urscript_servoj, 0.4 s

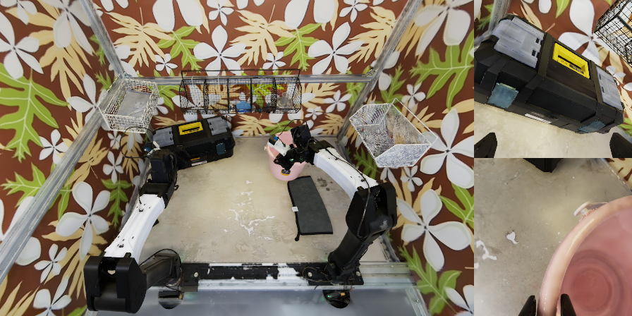R joints 16 101 86 -41 -17 -31, 423 -126 184, 42 42 -80, 77 -63 7, 17. L joints -4 68 50 -5 -11 -41, 394 314 263, 91 13 -39, 34 -78 53, 93. Camera -110 45 874, 62 1 -78, 0 -100 -2
servoj([0.2782, 1.7678, 1.5010, -0.7099, -0.2915, -0.5447]) # right
rq_move(208) # right
servoj([-0.0637, 1.1806, 0.8739, -0.0909, -0.1856, -0.7069]) # left
rq_move(0) # left

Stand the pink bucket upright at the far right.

servoj([0.1446, 1.8329, 1.6483, -0.7789, -0.3673, -0.6524]) # right
rq_move(255) # right
